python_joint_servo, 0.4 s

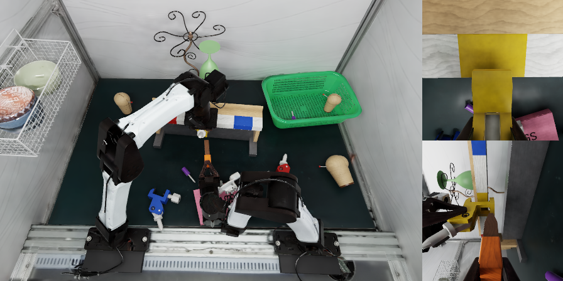R joints 79 122 37 85 73 90, 225 18 118, 99 10 0, 0 0 -100, 22. L joints -41 118 116 -77 -7 -36, 341 38 178, 21 -3 -98, -8 -100 2, 32. Camera -153 -1 861, 54 1 -84, 2 -100 0
right.servo_j([1.383, 2.124, 0.639, 1.491, 1.279, 1.578])
right.gripper.move(0.022)
left.servo_j([-0.724, 2.056, 2.016, -1.350, -0.118, -0.631])
left.gripper.move(0.032)

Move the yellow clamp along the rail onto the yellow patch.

right.servo_j([1.325, 2.139, 0.682, 1.459, 1.193, 1.578])
right.gripper.move(0.000)
left.servo_j([-0.713, 2.108, 2.034, -1.335, -0.118, -0.617])
left.gripper.move(0.000)
